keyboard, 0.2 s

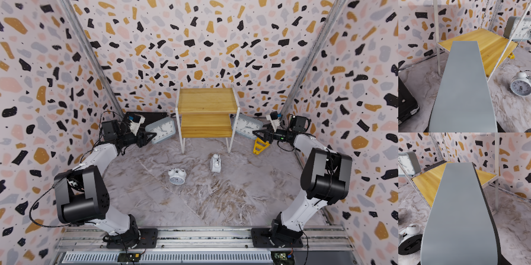R 300 600 552, -83 26 50, 55 20 81, 41. L -233 586 522, 74 29 60, 66 -17 -73, 42. Camera 807, 0 75 67, 100 0 0

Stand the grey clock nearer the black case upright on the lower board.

R> s1 x41 L> d8 f3 w7 k1 e2 x42
